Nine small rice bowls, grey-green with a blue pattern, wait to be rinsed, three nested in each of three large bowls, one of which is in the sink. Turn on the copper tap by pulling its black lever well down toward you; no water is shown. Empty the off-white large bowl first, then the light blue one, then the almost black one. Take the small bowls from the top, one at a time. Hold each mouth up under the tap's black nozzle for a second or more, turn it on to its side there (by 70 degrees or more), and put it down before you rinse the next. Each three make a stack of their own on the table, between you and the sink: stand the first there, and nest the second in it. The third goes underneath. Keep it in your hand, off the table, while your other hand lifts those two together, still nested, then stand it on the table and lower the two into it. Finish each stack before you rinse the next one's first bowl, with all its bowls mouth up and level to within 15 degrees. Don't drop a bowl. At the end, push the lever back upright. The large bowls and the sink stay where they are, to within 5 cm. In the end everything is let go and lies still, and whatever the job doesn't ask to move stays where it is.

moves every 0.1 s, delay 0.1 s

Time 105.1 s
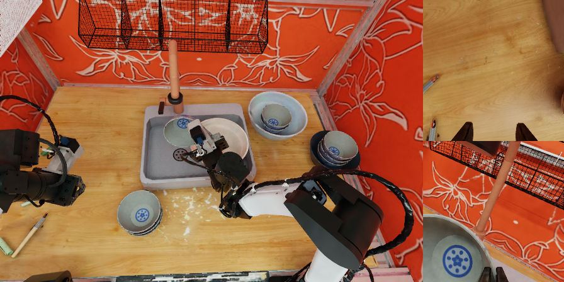C556 R497628350461485591586460531006 L421647305509592537598499478038

R502481495512500505495
R501487497508499504495
R502501489498501505495
R504510480489503506495
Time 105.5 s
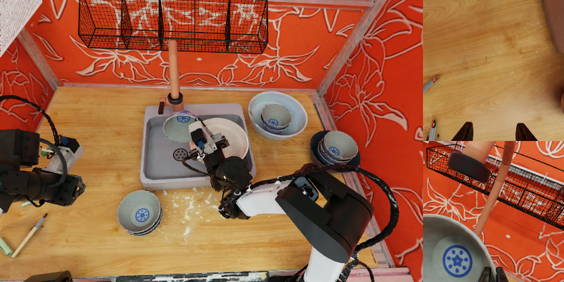C556 R498625349461477589588461528006 L421647305509592537598499478038

R506516473482505507495
R509512471479507510495
R513512475477510511495
R515521477474511509495
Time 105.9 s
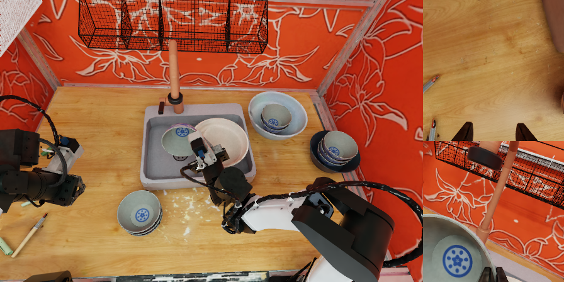C556 R499627338464491593590470532006 L421647305509592537598499478038

R515530477472511507495
R515536475470511505495
R516538474470511505495
R517538473470512504495
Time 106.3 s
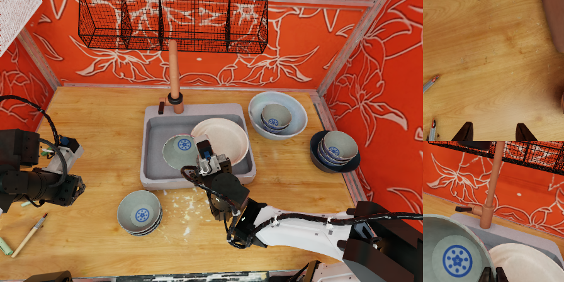C556 R501632330469513594593485533006 L421647305509592537598499478038

R517535473471512504495
R516530473471513505495
R515527472472513505495
R517526472473513505495
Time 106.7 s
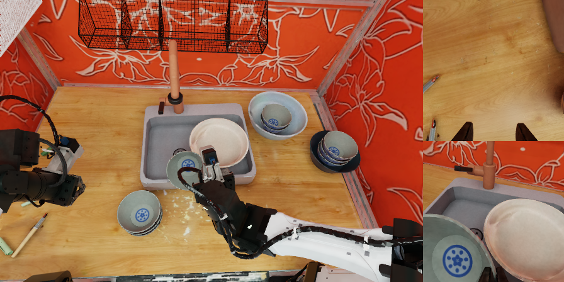C556 R504641321474539589596497529006 L421647305509592537598499478038

R518528471473513504495
R519530471473512504496
R517530470472511505495
R516530470473510505496
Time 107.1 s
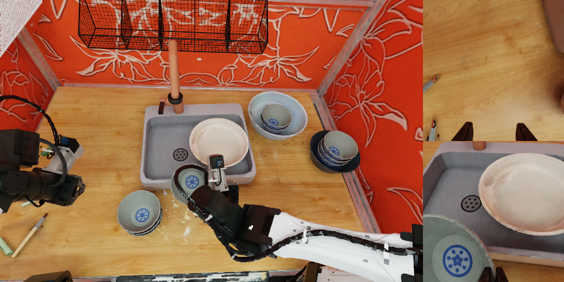C556 R509649313480560578598507519006 L421647305509592537598499478038

R514529471473510505496
R513529472473510505496
R511528476475509505496
R510526480477509504496
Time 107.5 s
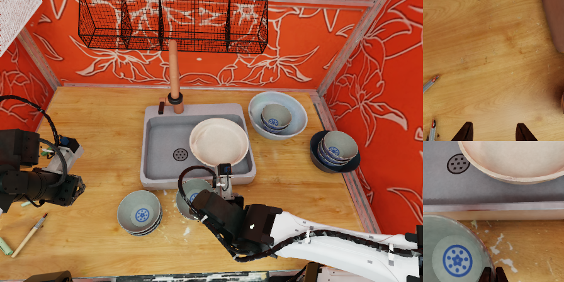C556 R512658304481577561598516510006 L421647305509592537598499478038

R509524485480508503496
R508518490486506500496
R507519493490504498496
R507520494492503496496
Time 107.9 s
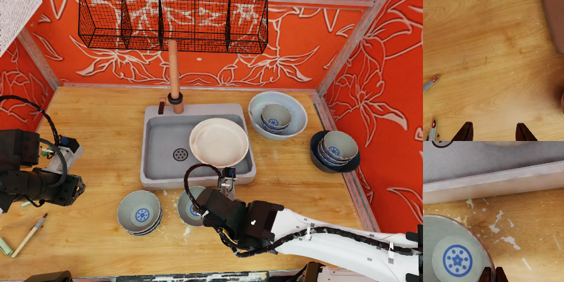C556 R512662301479584551597523503006 L421647305509592537598499478038

R509521496493503496496
R510522497494503495496
R509519498495503495496
R507518499496503496496
